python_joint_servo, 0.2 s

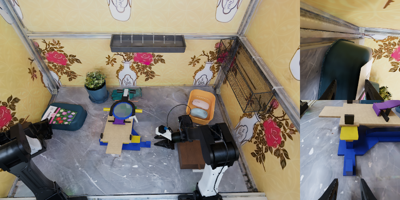R joints 7 104 43 -8 -62 -66, 291 -118 56, 6 89 -45, 100 -7 0, 35. L joints 33 112 38 47 19 -81, 409 504 57, 89 18 -43, 41 10 90, 44. Camera -133 -62 902, 64 -2 -76, -2 -100 1
right.servo_j([0.129, 1.820, 0.753, -0.133, -1.077, -1.143])
right.gripper.move(0.035)
left.servo_j([0.570, 1.949, 0.666, 0.814, 0.334, -1.418])
left.gripper.move(0.044)

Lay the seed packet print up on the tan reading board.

right.gripper.move(0.036)
left.servo_j([0.569, 1.962, 0.678, 0.906, 0.333, -1.438])
left.gripper.move(0.038)
